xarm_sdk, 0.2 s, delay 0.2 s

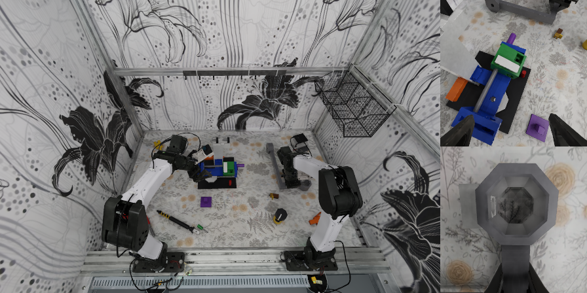R 330 -308 38, 5 -31 -95, -100 -4 -4, 24. L 337 124 189, 27 -65 -71, -92 -38 0, 82. Camera -129 58 895, 64 0 -77, -1 -100 -1
right.set_servo_cartesian([330.4, -308.0, 37.7, -177.9, -18.0, -88.3])
right.set_gripper_position(218)
left.set_servo_cartesian([336.8, 123.8, 188.9, 179.7, -44.8, -67.4])
left.set_gripper_position(737)

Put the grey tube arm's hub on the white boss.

right.set_servo_cartesian([334.6, -305.9, 44.7, -175.9, -18.8, -89.7])
right.set_gripper_position(0)
left.set_servo_cartesian([336.6, 123.8, 188.8, 179.8, -44.7, -67.5])
left.set_gripper_position(746)
